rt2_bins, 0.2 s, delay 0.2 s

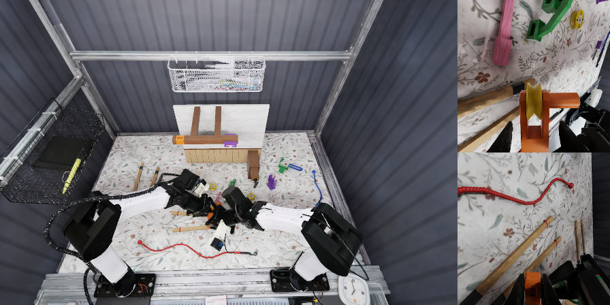R 183 13 81, 3 75 -67, 31 62 71, 15. L 240 7 70, -3 -66 -75, -5 -75 66, 44. Camera -131 -53 891, 64 -2 -77, -2 -100 0

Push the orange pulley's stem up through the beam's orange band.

0 128 128 128 128 128 128 255 127 128 128 127 129 128 130
